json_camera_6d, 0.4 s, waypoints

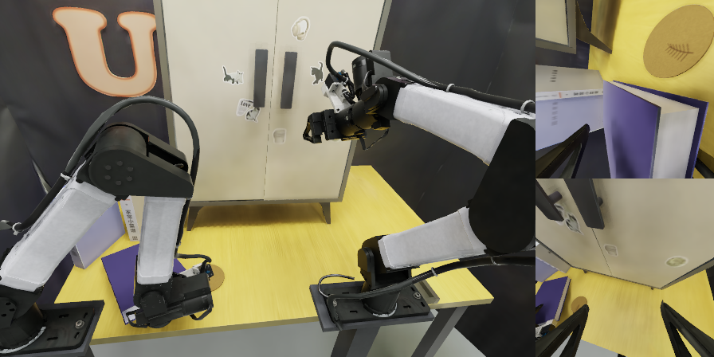R 135 -108 694, -36 10 93, 92 -14 37, 91. L -257 251 712, -29 2 96, 33 94 8, 91. Camera 683, 7 -85 -52
{"right": {"position": [0.135, -0.108, 0.694], "rotation": [-0.170, -0.985, 0.041, 0.918, -0.143, 0.370], "gripper": 0.091}, "left": {"position": [-0.257, 0.251, 0.712], "rotation": [0.898, -0.342, 0.277, 0.334, 0.939, 0.076], "gripper": 0.091}}

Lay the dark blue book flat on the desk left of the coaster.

{"right": {"position": [0.135, -0.108, 0.694], "rotation": [-0.171, -0.984, 0.042, 0.918, -0.143, 0.369], "gripper": 0.092}, "left": {"position": [-0.248, 0.291, 0.698], "rotation": [0.880, -0.335, 0.336, 0.402, 0.902, -0.156], "gripper": 0.092}}
